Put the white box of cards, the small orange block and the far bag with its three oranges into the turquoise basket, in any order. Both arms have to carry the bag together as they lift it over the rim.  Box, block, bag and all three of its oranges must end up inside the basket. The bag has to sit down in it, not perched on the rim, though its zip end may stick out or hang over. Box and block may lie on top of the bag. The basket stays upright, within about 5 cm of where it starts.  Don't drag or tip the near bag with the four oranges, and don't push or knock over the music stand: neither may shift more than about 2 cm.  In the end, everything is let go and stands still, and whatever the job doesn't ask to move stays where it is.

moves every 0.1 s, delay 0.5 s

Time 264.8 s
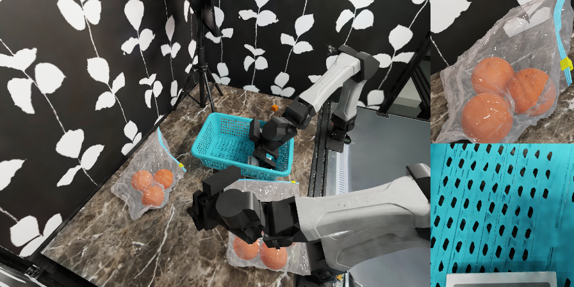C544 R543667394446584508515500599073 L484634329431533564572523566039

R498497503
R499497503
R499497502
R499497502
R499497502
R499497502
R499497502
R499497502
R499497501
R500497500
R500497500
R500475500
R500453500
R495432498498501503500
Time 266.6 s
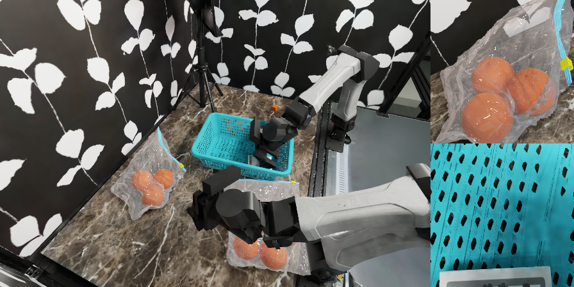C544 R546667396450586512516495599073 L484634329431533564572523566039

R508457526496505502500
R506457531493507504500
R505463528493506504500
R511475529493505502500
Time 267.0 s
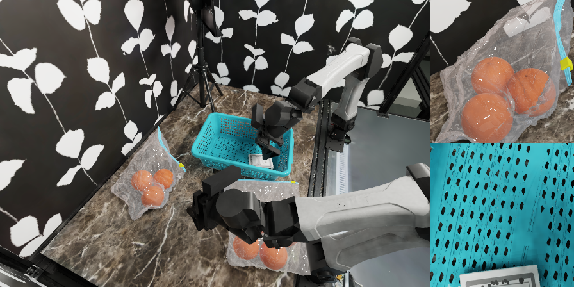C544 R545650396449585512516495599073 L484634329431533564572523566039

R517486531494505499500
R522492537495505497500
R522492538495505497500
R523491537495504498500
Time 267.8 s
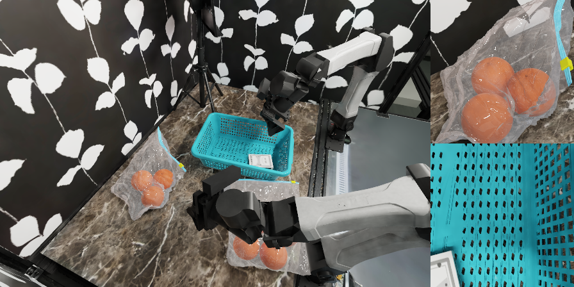C544 R553639416454587517530498595073 L484634329431533564572523566039

R523499535495502497500
R522501534495502498500
R522503532495502498500
R522506531496502498500
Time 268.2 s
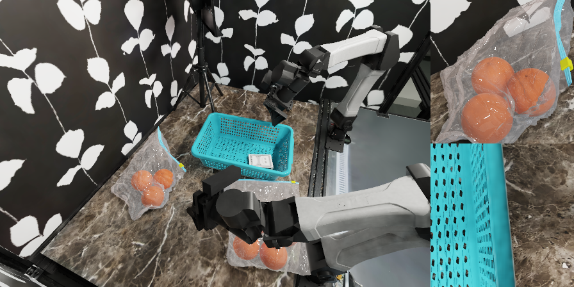C544 R560638429459589518538499592073 L484634329431533564572523566039

R521508531496502498500
R519509530496502498500
R517511530496502499492
R516512530496502499492
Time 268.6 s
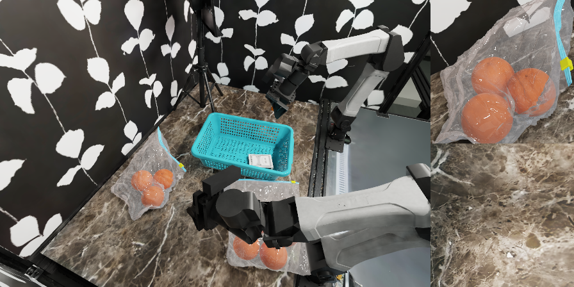C544 R566640442465592519546499589073 L484634329431533564572523566039

R517514529496502499500
R517514530497502499500
R517517530496502498500
R516517528496502497500
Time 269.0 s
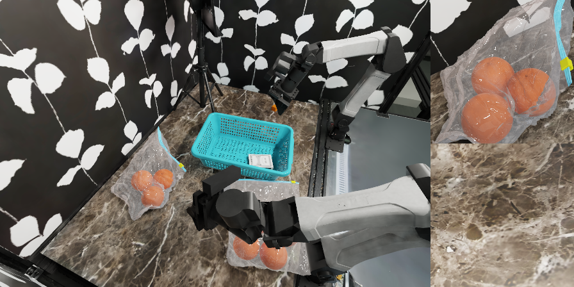C544 R573645454472594519554499584070 L484634329431533564572523566039

R511513518496500498500
R509510514497499499493
R507508513497499500493
R507509514
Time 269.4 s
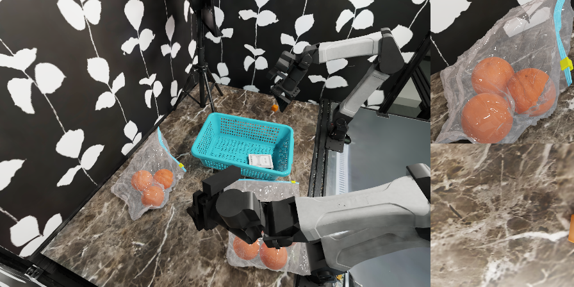C544 R579650465475595520560499580066 L484634329431533564572523566039

R507509512497500499500
R505507509
R504505508
R503504507498499501500
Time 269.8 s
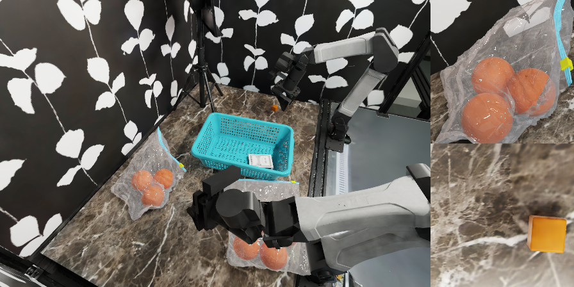C544 R584655472479596519564499577058 L484634329431533564572523566039

R504504506
R504505506498500500500
R503504506
R502503504
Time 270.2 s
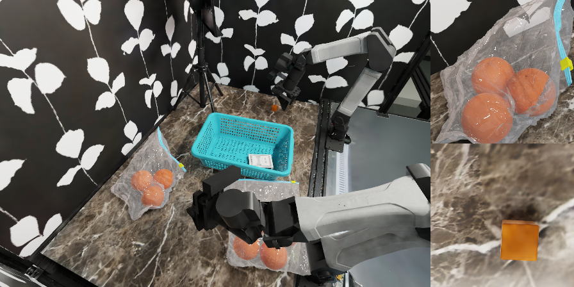C544 R586658477482597518565498576059 L484634329431533564572523566039

R501501502
hold
hold
hold
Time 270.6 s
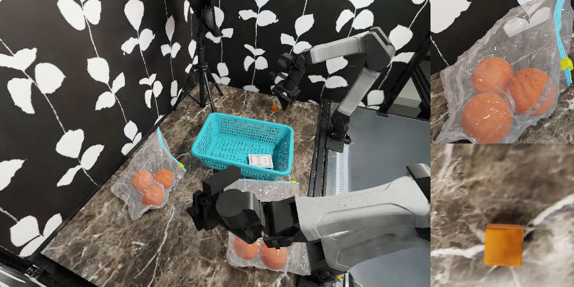C544 R587659479483597518566498575059 L484634329431533564572523566039

R488504510498501502500
R479508516
R473508520499502501500
R476498518501502503500
R476495518502503504500
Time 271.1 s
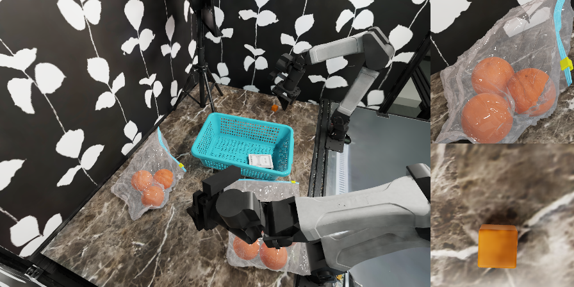C544 R588660479483597518566498575059 L484634329431533564572523566039

R477496516502503504500
R478498516502504504500
R482499513502503503500
R484499511502503503500
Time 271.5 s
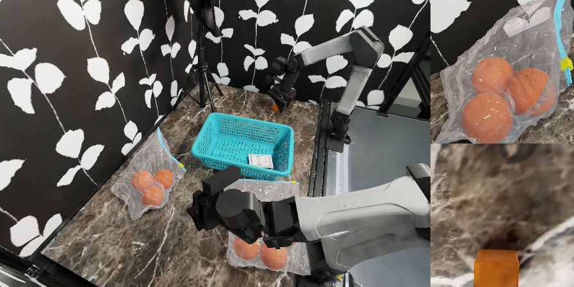C544 R584665482486598514566499575059 L484634329431533564572523566039

R485499510502503503500
R487497509502502503500
R487498509502502503500
R487498510502502503500
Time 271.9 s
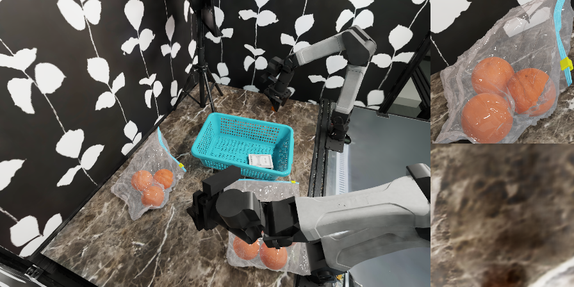C544 R580667486485598515567499574059 L484634329431533564572523566039

R488499509501502503500
R489497508501502503500
R489495507502502503500
R489495508502502503460
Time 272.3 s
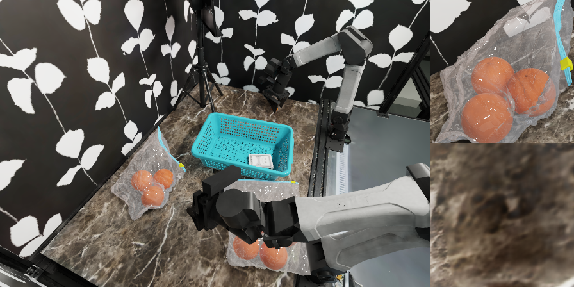C544 R579669487485598515568499573059 L484634329431533564572523566039

R489495508502502503460
R491495507502502502460
R492496507502502502478
R493496506502502501480
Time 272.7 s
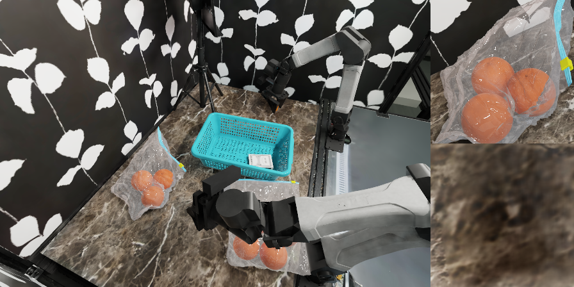C544 R578670487485598515568499573059 L484634329431533564572523566039

R493496506502502501480
R493495507502502501480
R493495507
R493495507
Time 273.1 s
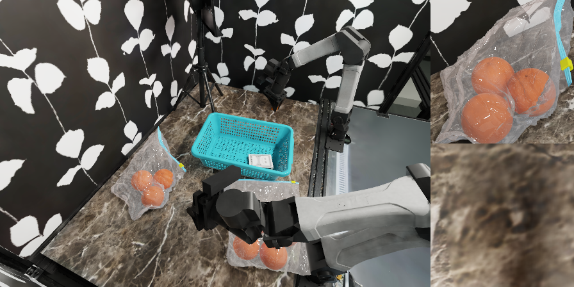C544 R577670488483598515568500573021 L484634329431533564572523566039

R493495507
R493495507
R493495507
R495496506
R497496504
R498497503
R499498502
R499498502
R499498502
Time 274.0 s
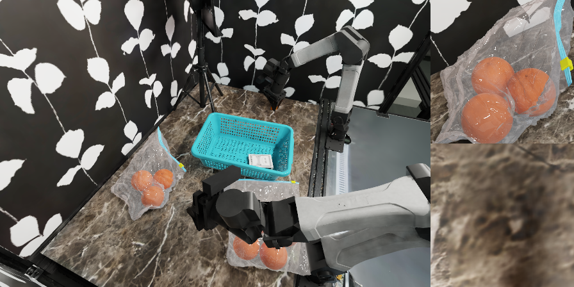C544 R576670489483597515569500573021 L484634329431533564572523566039

R499498501
R499498501
R499498502
R499498502
R499498502
R499498501
R499498501
R498479499
R498459496500499501490
R491448481502495503490
R483444465504490505490
R481451457504488506490
R483462459503490506490
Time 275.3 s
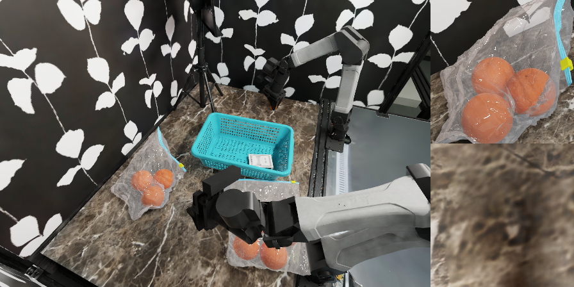C544 R576669489483597516569500572021 L484634329431533564572523566039

R488470463502492504490
R492477474502495503490
R491476474502495504490
R491473471502495504490
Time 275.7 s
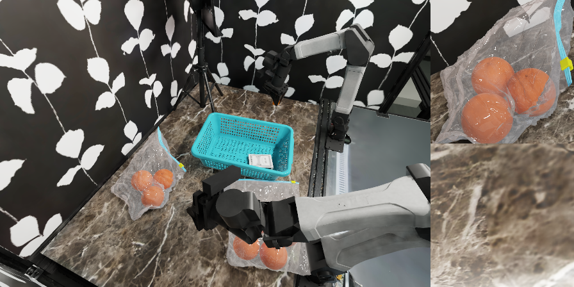C544 R575656481485598513564499577021 L484634329431533564572523566039

R490469464502493504490
R491474473502495505490
R492475473502495505490
R493476469502494504490
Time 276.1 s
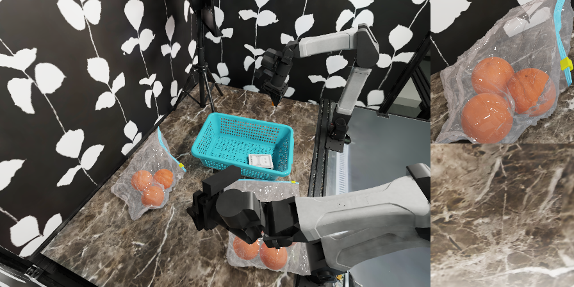C544 R571649469483598511556500583021 L484634329431533564572523566039

R491473462501492504490
R492477472501495505490
R493480472501495505490
R494483468501494503490
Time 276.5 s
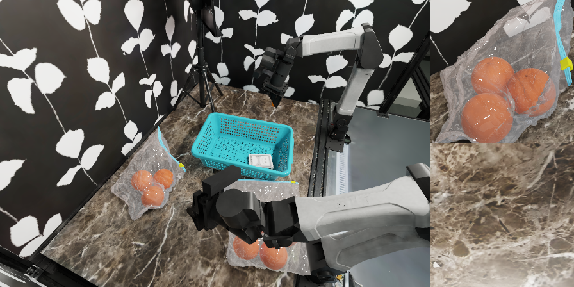C544 R568644459483598510549499587021 L484634329431533564572523566039

R492482459501492503490
R493486471500495503490
R494492472500495501490
R494496468500494500490
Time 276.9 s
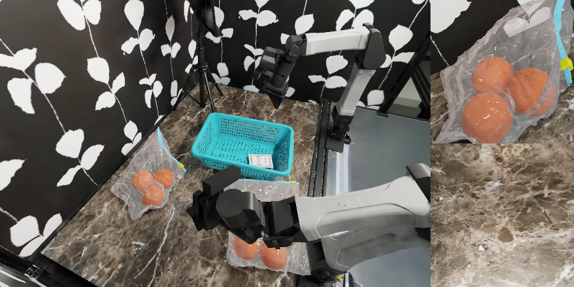C544 R565638449481598510542499591021 L484634329431533564572523566039

R492497458500492500490
R495497469500494500490
R495500471500495500490
R494504468500495500490
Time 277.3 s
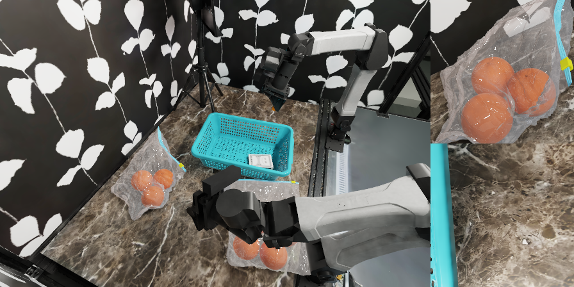C544 R562634438477597508534500594021 L484634329431533564572523566039

R492506462500493500490
R492515463500493500490
R491522467500494501490
R495520477500496501490
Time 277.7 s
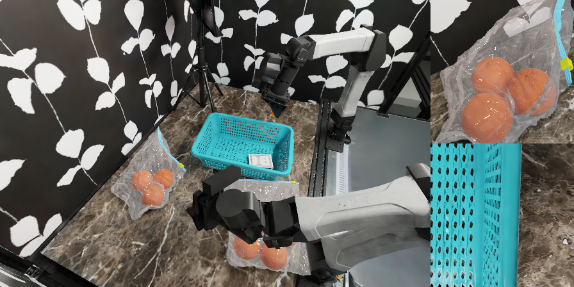C544 R560633428477597506526500597021 L484634329431533564572523566039

R502529486
R507540493502499497490
R509545495502499495490
R511546496502499495490
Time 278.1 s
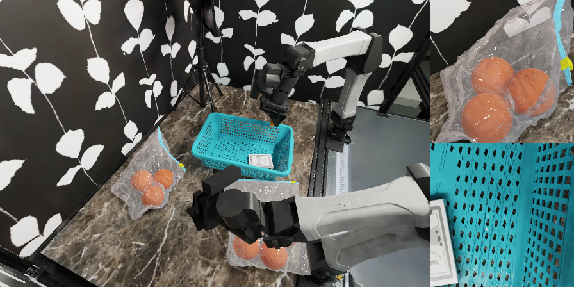C544 R557636417477597505518500598021 L484634329431533564572523566039

R510542498502500496490
R511537499502500496490
R511532499502499496490
R511527499501499496490
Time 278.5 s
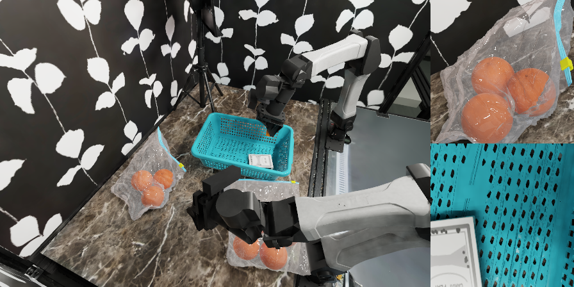C544 R553643411472596503515502599021 L484634329431533564572523566039

R511523500501499497490
R511520500501499497490
R511518500501499496490
R511518500501499496490
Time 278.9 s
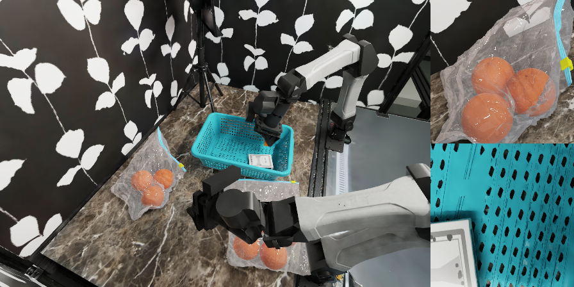C544 R553656409473596503515501599021 L484634329431533564572523566039

R510518500501499497490
R511517500501499497490
R511516500501499497490
R511513500501499496490
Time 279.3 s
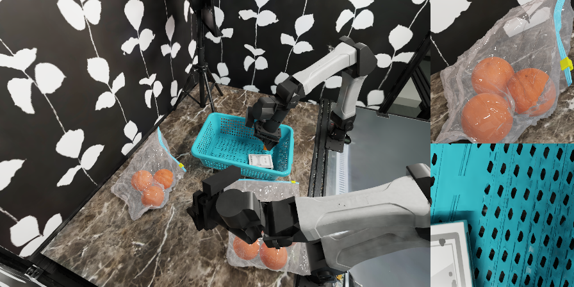C544 R553661409474596503515501599021 L484634329431533564572523566039

R511511500501499496490
R511509500501499497517
R510508500501499497517
R511507500501499497516
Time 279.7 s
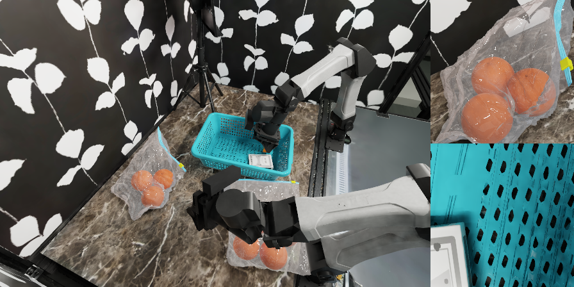C544 R553664409473596503515501599021 L484634329431533564572523566039

R510507500501499497500
R510507500
R510507500
R510507500
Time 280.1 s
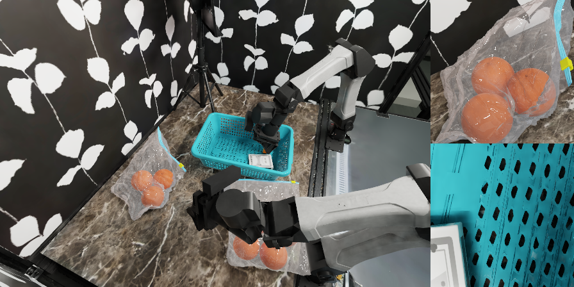C544 R553665409474597504515500599030 L484634329431533564572523566039

R510507500
R509506500
R506504500
R503502500
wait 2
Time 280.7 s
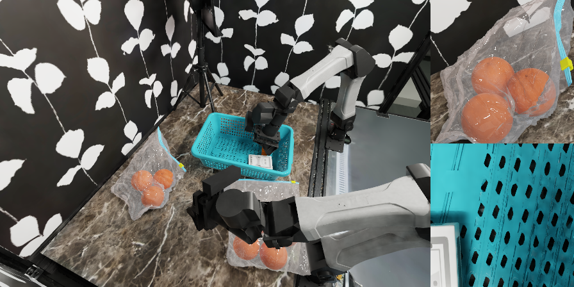C544 R554666409475597504515500599038 L484634329431533564572523566039

hold
hold
R497485500499502502500
R493471499498503503500
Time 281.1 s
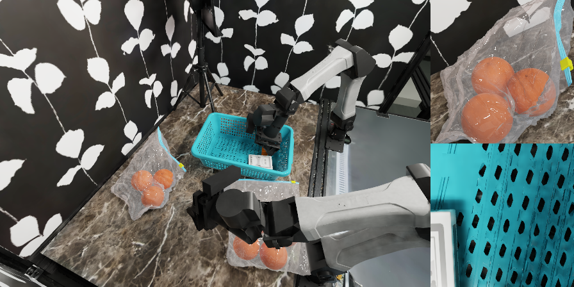C544 R555667409476597504514499599038 L484634329431533564572523566039

R489460498497504505500
R473448492493506511500
R467442489491509515500
R463443484489511517500
R462446480488513518500
R468456483489512515500
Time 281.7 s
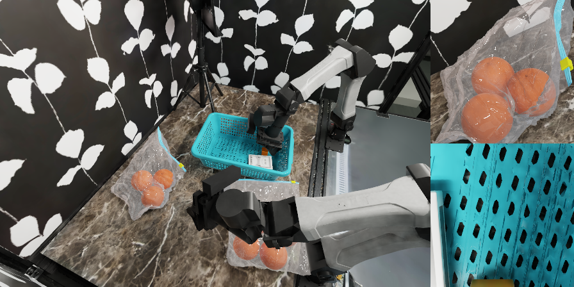C544 R558666410481598506515497599038 L484634329431533564572523566039

R468460482488514515500 L497502509497503506500
R464461479487515516500 L493505519495506512500
R468464481489512514500 L496510519495506510500
R466465479489513514500 L498522520493506508500
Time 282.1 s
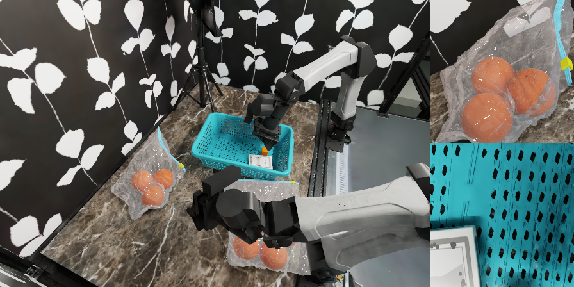C544 R550655407472596503523504597038 L484634329431533564572523566039

R464468478489514515500 L496520522492506512500
R470474482491512512500 L497517517493505510500
R474478485493511509500 L499519513493504507500
R475480487493510509500 L497516512493503508500
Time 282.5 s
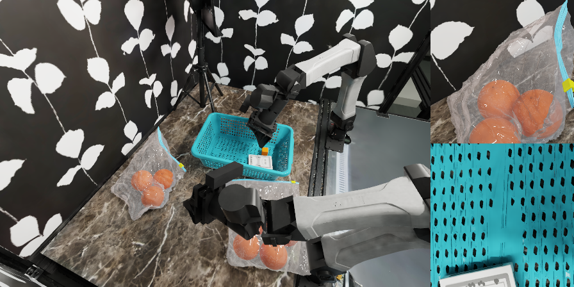C544 R542648402461592499534516593038 L482631333430525567571532563039

R471478485492511510500 L497514516493504509500
R471477485492511511500 L497516516492504509500
R466476482491512512500 L497518517492504509500
R465476481491512512500 L496518517493504509500
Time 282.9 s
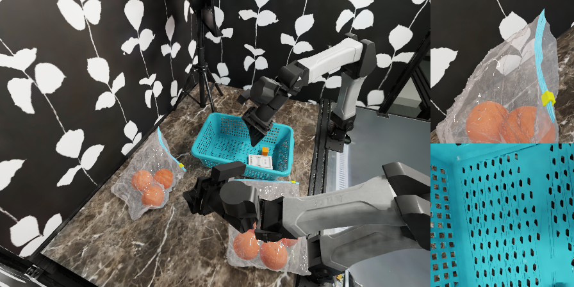C544 R534641396450587496542528586038 L480634340432519571571544556039

R466478482492512512500 L497518515493504508500
R474481487494510509500 L499516509494502504500
R477483490495508508500 L500514507495502503500
R478484491495507507500 L499510507496501503500
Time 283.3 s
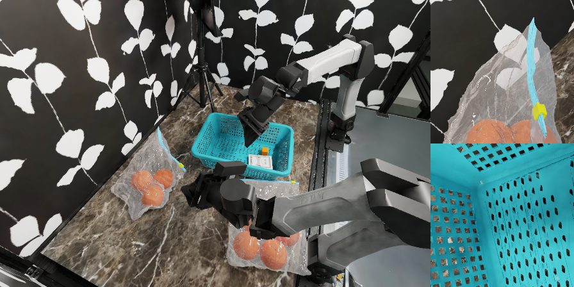C544 R527638392443582496548537580038 L478636346434514574567555550039

R478484492495506507500 L499511508496501503500
R480485492496505507500 L499510507497501502500
R482485492496505507500 L498508506497501502500
R484485493496504506500 L498507505498501502500
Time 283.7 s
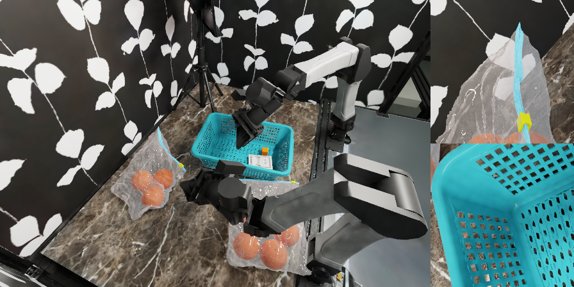C544 R520636387437577497551545573038 L476639351436512576564562545039

R484485493497504506500 L498505506498501503500
R484484493497504506500 L498504506498501503500
R485485493497503506500 L498504506
R488485495497502505500 L498503504
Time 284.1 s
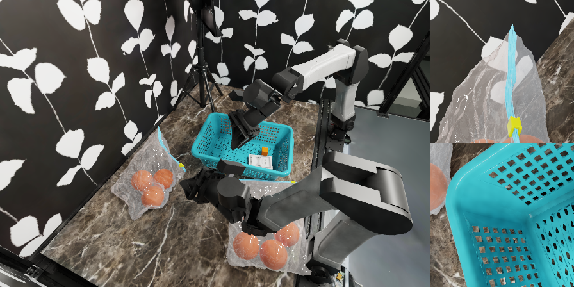C544 R515635385433575498554550568038 L476641353437511577563566542039

R490486497498501504500 L498500503
R490486498498501504500 L498499502
R491486498498501504500 L498499503
R492487498498501504500 L498499503
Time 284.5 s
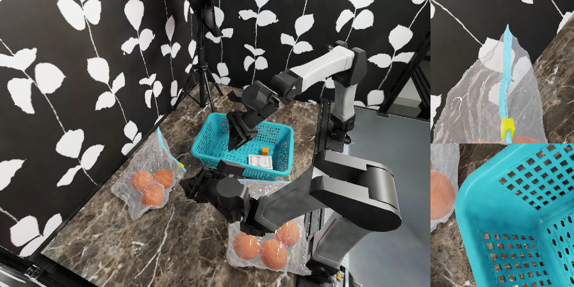C544 R512635383432573499555552565038 L476642354438511577562567541039

R492487498499501504500 L498499503
R492487498499501504500 L498499502
R492487498499500504500 L498499502
R492487498499500503500 L498499502
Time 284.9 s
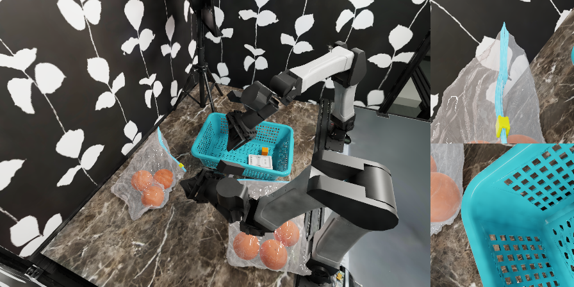C544 R512635382431572499555553564038 L476643355438511577562567540039

R492488498499500503500 L498499502
R493487498498500503500 L498499502
R494488498499500503500 L498499502
R494489498499500503500 L498498502
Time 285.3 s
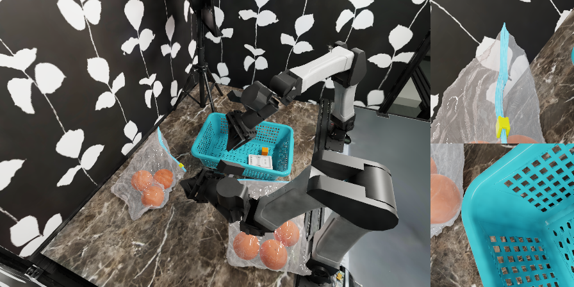C544 R511634383431572499555554564038 L476643355438511577562567540039

R494488498499500503500 L498498502
R494489498499500503500 L498497501
R494489498499500503500 L498497501
R494489498499500503500 L498497501
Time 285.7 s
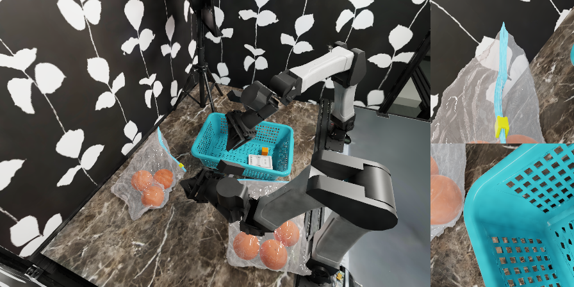C544 R511634382431572499555554564038 L476643355438512577562568540039

R494489498499500503500 L498497501
R494488498499500503500 L498497501
R494489498499500503500 L498496501
R496492499 L498496501
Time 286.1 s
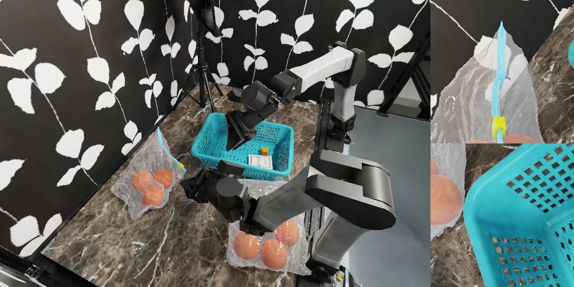C544 R511634382431572499555554564038 L476643355438512577562568539039

R497496500 L498496501
R497496500 L498497501
R497496500 L498497501
R497496500 L499497501
R497496500
R497496500
